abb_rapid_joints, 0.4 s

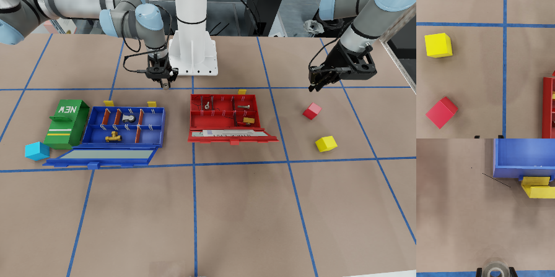R joints 11 -67 113 -93 97 83, 220 -129 55, -1 -1 -100, -1 -100 1, 33. L joints -52 -89 -127 -88 -123 -49, 386 448 218, 0 0 -100, -1 -100 0, 24. Camera 803 7 704, -41 7 -91, 5 100 5
T_ROB_R: MoveAbsJ [11.1,-66.5,113.2,-92.9,97.2,83.1], vmax, fine, tool0;
T_ROB_R: g_MoveTo 33.1;
T_ROB_L: MoveAbsJ [-51.6,-88.5,-127.2,-88.1,-123.2,-48.5], vmax, fine, tool0;
T_ROB_L: g_MoveTo 24.1;

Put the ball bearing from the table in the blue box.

T_ROB_R: MoveAbsJ [11.6,-65.9,117.4,-97.7,97.6,82.7], vmax, fine, tool0;
T_ROB_R: g_MoveTo 0.0;
T_ROB_L: g_MoveTo 23.5;
